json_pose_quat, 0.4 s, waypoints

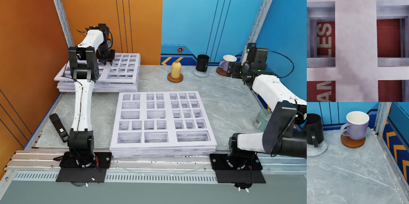R 334 -369 242, 89 -23 -39, -23 -97 4, 93. L 561 307 130, 42 2 -91, 0 -100 -3, 32. Camera -385 33 676, 74 0 -67, 1 -100 1
{"right": {"position": [0.334, -0.369, 0.242], "rotation": [0.083, 0.829, -0.087, 0.547], "gripper": 0.093}, "left": {"position": [0.561, 0.307, 0.130], "rotation": [0.013, -0.977, 0.001, -0.214], "gripper": 0.032}}

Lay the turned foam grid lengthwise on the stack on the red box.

{"right": {"rotation": [0.082, 0.828, -0.086, 0.547]}, "left": {"position": [0.576, 0.306, 0.114], "rotation": [-0.001, -0.971, 0.005, -0.238], "gripper": 0.060}}
